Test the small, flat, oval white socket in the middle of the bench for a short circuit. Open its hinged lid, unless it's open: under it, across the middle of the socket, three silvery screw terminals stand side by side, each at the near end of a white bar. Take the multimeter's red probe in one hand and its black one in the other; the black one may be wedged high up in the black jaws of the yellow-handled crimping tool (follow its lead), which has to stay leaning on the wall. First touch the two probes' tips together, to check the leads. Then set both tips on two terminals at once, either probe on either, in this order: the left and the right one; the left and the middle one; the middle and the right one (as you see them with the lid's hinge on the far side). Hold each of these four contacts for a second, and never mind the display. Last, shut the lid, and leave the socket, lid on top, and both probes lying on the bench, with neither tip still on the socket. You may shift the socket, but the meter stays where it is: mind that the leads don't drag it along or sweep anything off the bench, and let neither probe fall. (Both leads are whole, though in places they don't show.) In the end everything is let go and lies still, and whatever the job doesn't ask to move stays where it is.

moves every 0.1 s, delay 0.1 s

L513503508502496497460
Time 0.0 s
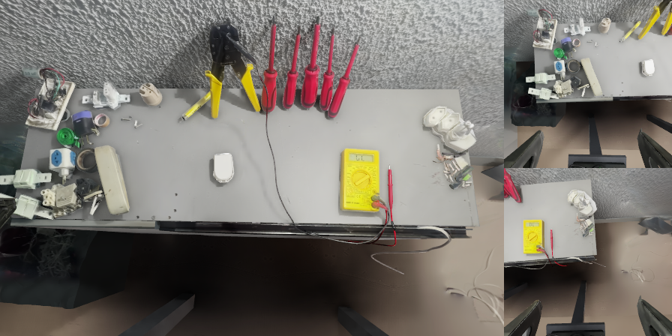C577 R596576246505590544600499491092 L418577259504589545600499494092

L525507515505493494460
L534509520506489492470
L521505510504488493487
L520503510505486492494
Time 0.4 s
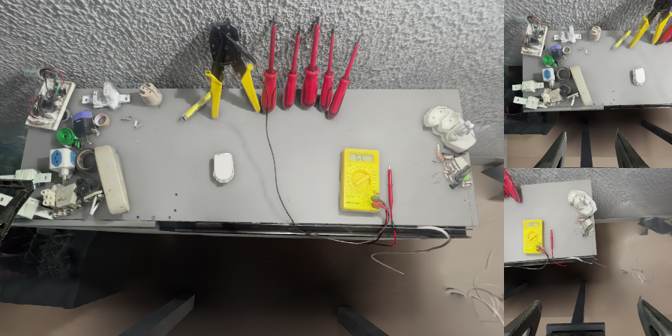C577 R596576246505590544600499491092 L427580265507587549600495496043

L524503514507485492500
L532505518507485491500
L532507518507483490500
L530507520507481490500
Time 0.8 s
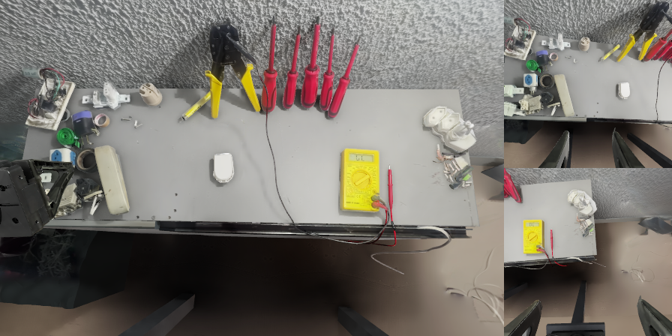C577 R596576246505590544600499491092 L439582272509582557599485505040

L529510520506481490500
L529511521505481490500
L528513522505481490500
L529512522506481490500
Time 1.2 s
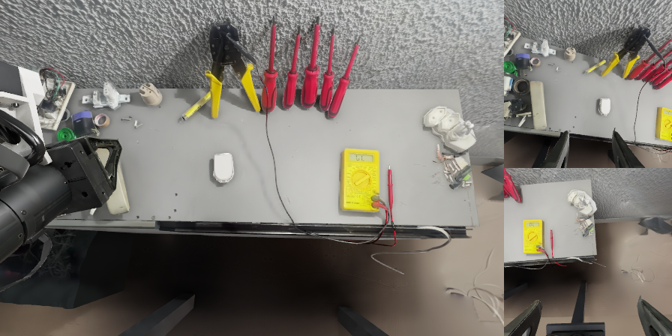C577 R596576246505590544600499491092 L450585278509577563596476516040

L529512522506481490500
L528511522506481490500
L528512523506482490500
L528512523506482490500
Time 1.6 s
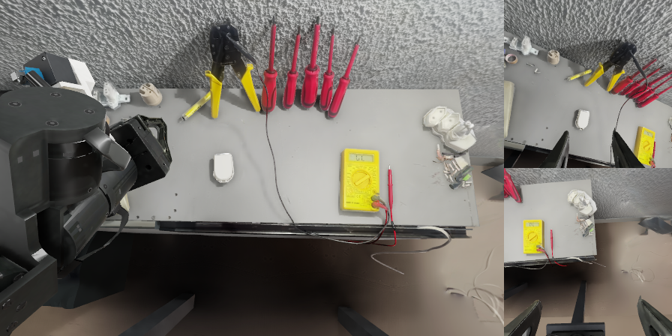C577 R596576246505590544600499491092 L462589285507572569590465527040

L529512522507482491500
L529510523507482491500
L529505524508482490500
L530500527510482489500
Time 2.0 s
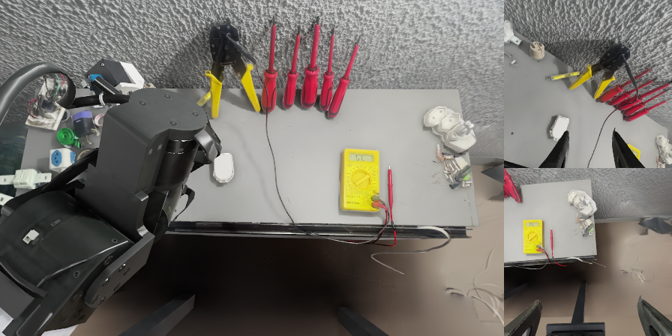C577 R596576246505590544600499491092 L474596291503568573582457537040

L532494528512483488500
L531494529512483488500
L529497530512483489500
L526498529511484489500
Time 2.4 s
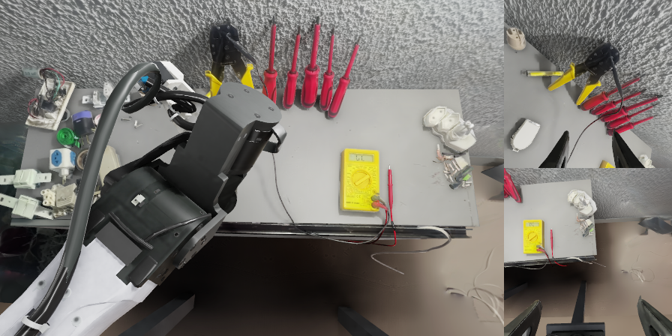C577 R596576246505590544600499491092 L485600300498562578571446544040

L518495522509487492500
L509494521508489493500
L504492523508491493500
L503494523507492494500
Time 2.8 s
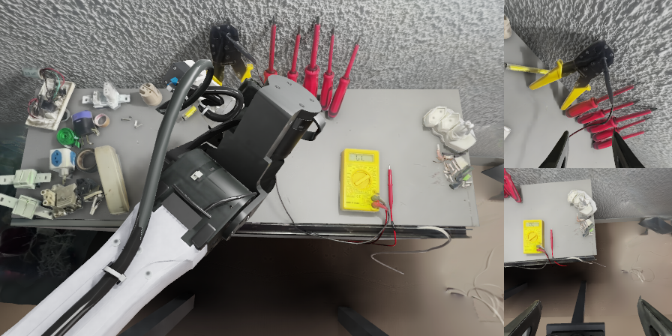C577 R596576246505590544600499491092 L492603307494557582561438548040

L502496520505494496500
L499496519505494497500
L498493518505495497500
L497492517505495497500
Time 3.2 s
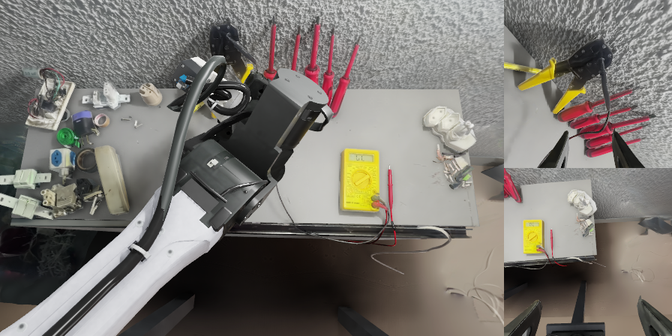C577 R596576246505590544600499491092 L493606310492556582559436549040

L498493517505495497500
L498493517505495497500
L498494516505495497500
L498492513504496497500
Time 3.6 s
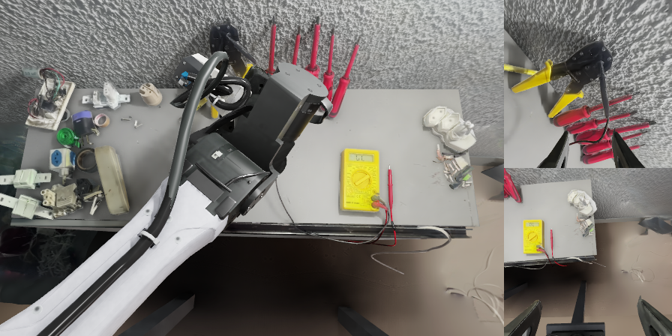C577 R596576246505590544600499491092 L493607313491555583557434550040

L497490510504496498500
L497489509504497498500
L497490509504497498500
L498490509503497498500
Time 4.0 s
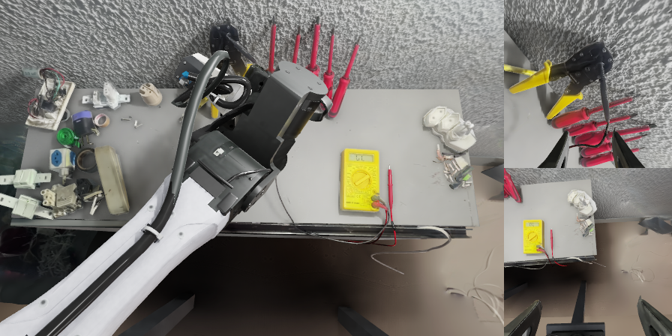C577 R596576246505590544600499491092 L493607314491555583556433550040

L498492507503498499500
L498496503
hold
hold
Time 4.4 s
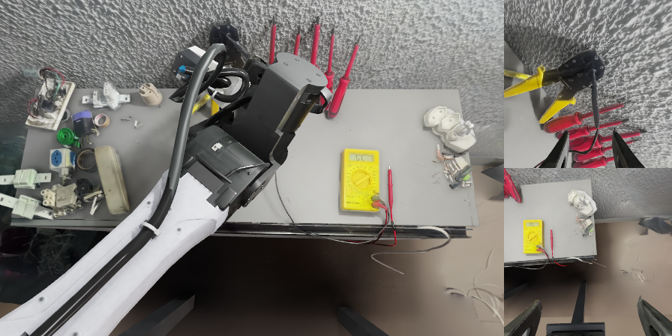C577 R596576246505590544600499491092 L493604316490552585553431549040

hold
hold
L500504509499499501500
L501506517499498501500
L501506519
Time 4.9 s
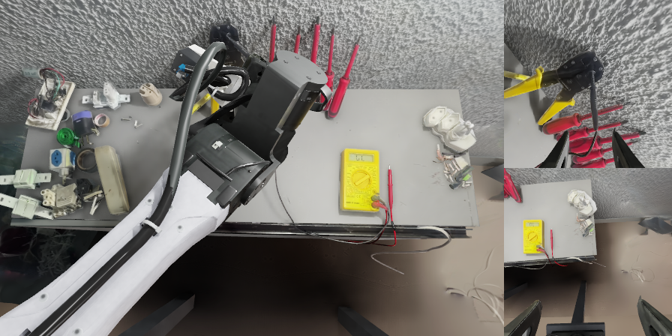C577 R596576246505590544600499491092 L493605317489552585553431549040

L500506515499498500500
L500503512
L501502511
L500503509
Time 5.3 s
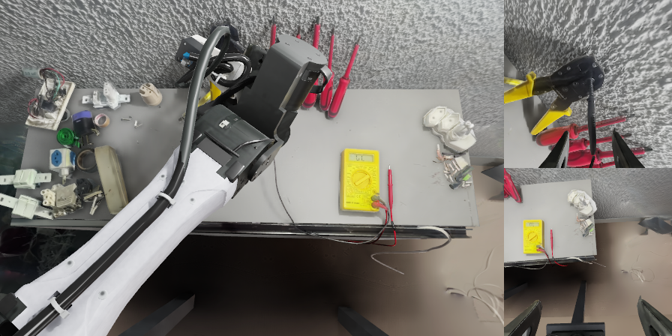C577 R596576246505590544600499491092 L492607323487552584552431551040

L501503507500500500500
L502503507
L502503508
L502503509
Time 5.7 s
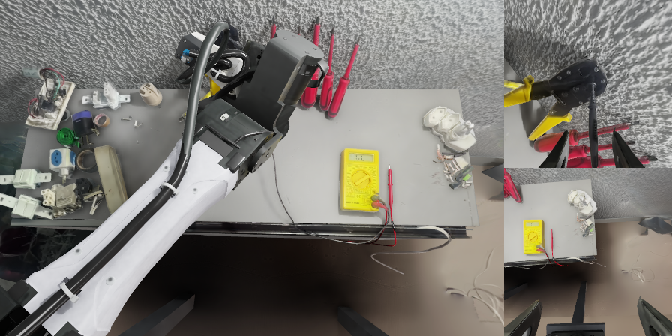C577 R596576246505590544600499491092 L492609325486552584551431551040

L502501507
L503499504
L504498502
L505497502
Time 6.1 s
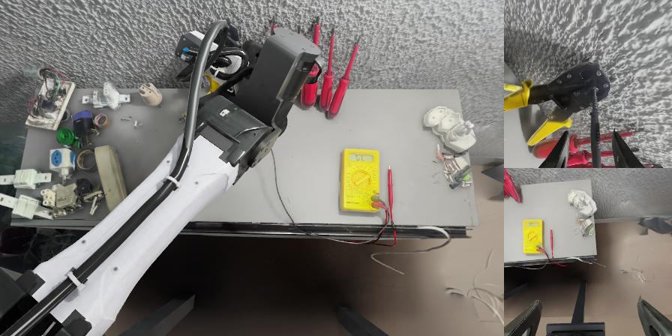C577 R596576246505590544600499491092 L491610326485552584551432552040

L505497502
L505497502
L504500501
L503501500
L502502500
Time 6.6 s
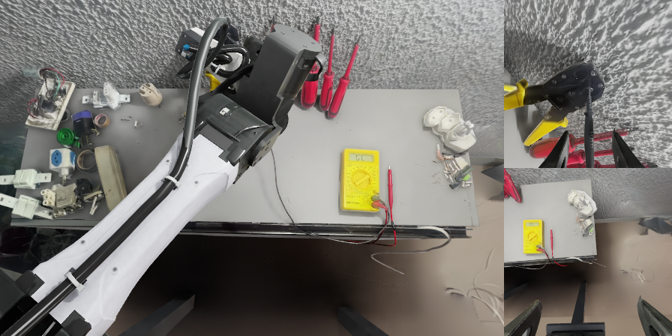C577 R596576246505590544600499491092 L492609327486552584551431551040

hold
hold
hold
hold
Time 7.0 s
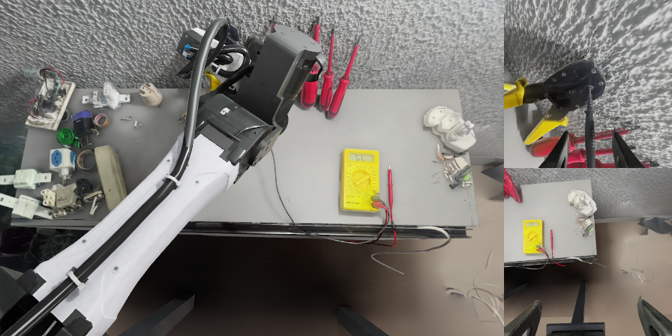C577 R596576246505590544600499491092 L492609327487552584552431551040

L500500500500500500475
L500500500500500500475
L500499500500500500489
hold
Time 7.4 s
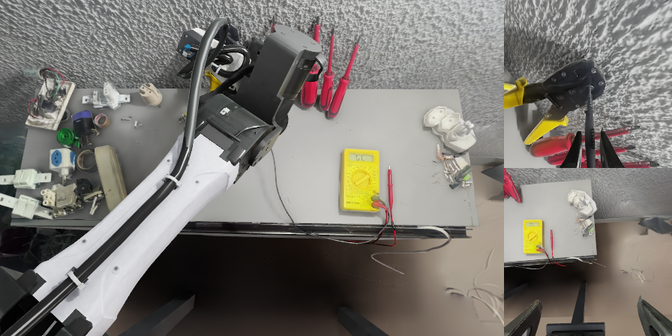C577 R596576246505590544600499491092 L492609327487552584552431551016

hold
hold
L500500500500500500484
L500500500500500500484
L500499500500499500491
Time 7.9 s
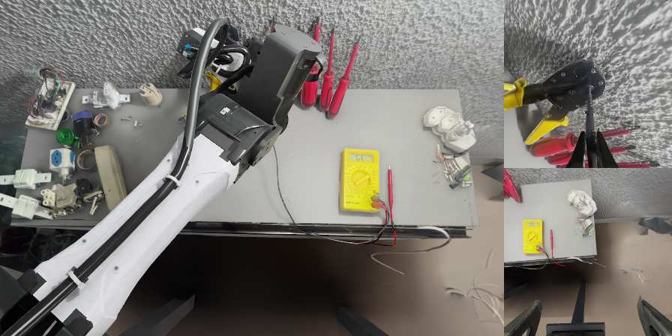C577 R596576246505590544600499491092 L492609327487552584552431551009

L500499500500499500492
L500499500500500500492
hold
hold
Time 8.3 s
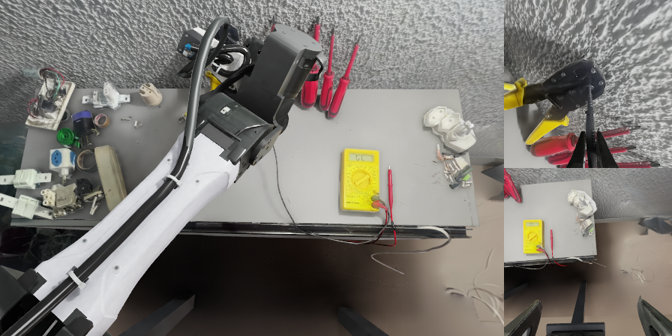C577 R596576246505590544600499491092 L492609327487553584552432551009

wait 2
L500500500504504503492
L499500499507509507492
L496501498508513511492
L494501497506516513492
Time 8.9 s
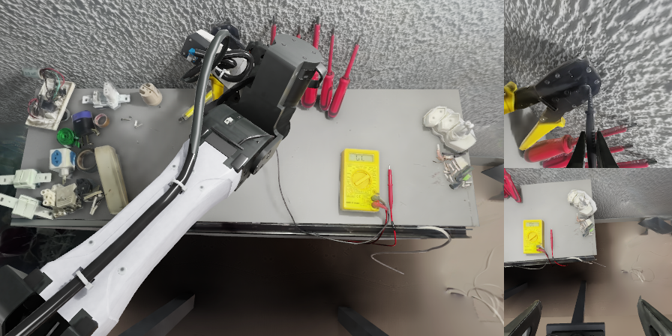C577 R596576246505590544600499491092 L493609327489544589555428542009

L494501497505517514492
L495501498504517514492
L496501498504516513492
L492501497503513512492
